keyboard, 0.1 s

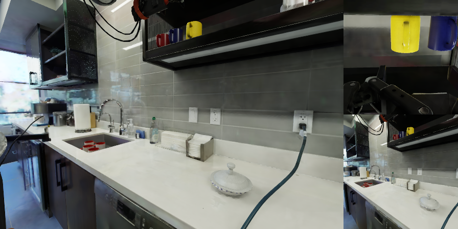R 11 -376 606, 55 1 83, -83 -1 55, 89. Camera 359, 0 9 100, 100 0 0

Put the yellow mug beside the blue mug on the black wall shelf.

esc
